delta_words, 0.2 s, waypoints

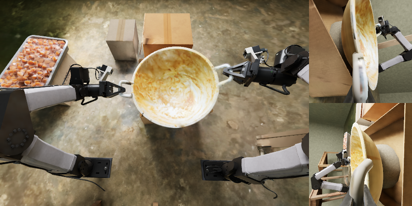R 288 415 286, -87 32 38, 37 93 5, 12. L -154 499 249, 99 13 9, 15 -95 -29, 12. Camera 762, -1 94 34, 100 1 0

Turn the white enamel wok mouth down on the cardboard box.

R right 3 up 4 away 3 tipaway 0 close 11 L up 5 away 5 tipaway 0 close 12
